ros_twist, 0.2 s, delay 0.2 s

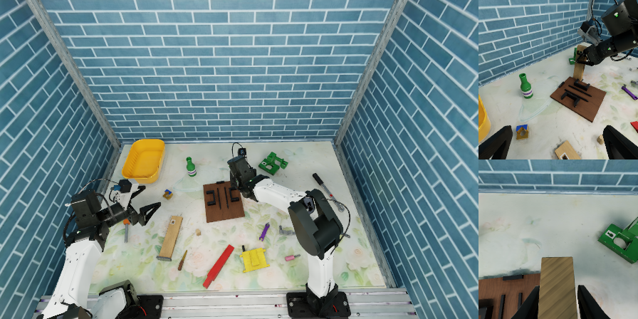R 462 -65 120, 77 7 -64, 8 -100 -1, 37. L 289 248 225, 68 -68 -27, -71 -71 2, 92. Camera -126 -45 914, 64 -1 -77, -2 -100 0

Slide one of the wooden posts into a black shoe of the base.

right_twist: {linear: {x: 0.000, y: 0.000, z: 0.000}, angular: {x: 0.00, y: 0.00, z: 0.00}}
right_gripper: {position: 0.000}
left_twist: {linear: {x: 0.000, y: 0.000, z: 0.000}, angular: {x: 0.00, y: 0.00, z: 0.00}}
left_gripper: {position: 0.092}
